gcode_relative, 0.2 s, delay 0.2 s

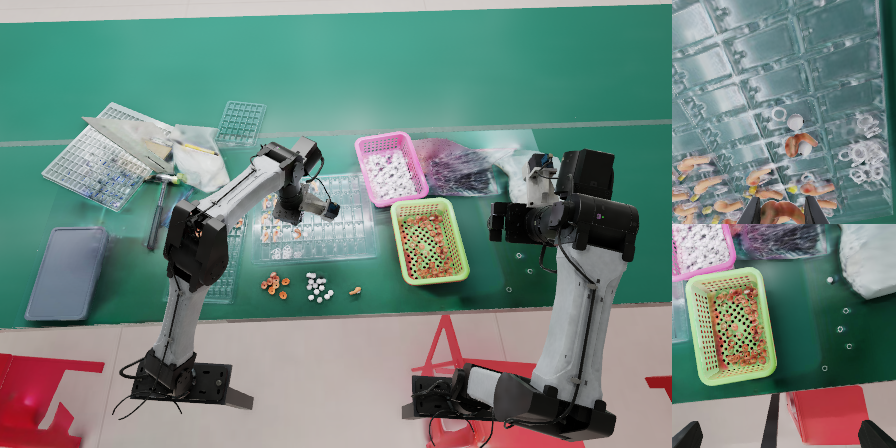R 275 -355 321, 46 0 -89, -1 -100 -1, 95. L 399 91 76, 2 -2 -100, -98 19 -3, 28. Camera -85 -42 976, 46 3 -89, 6 -100 0

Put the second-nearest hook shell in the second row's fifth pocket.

T2 G91 G1 X-0.8 Y-4.0 Z-2.5 A0.0 B0.2 C0.4 S22.9
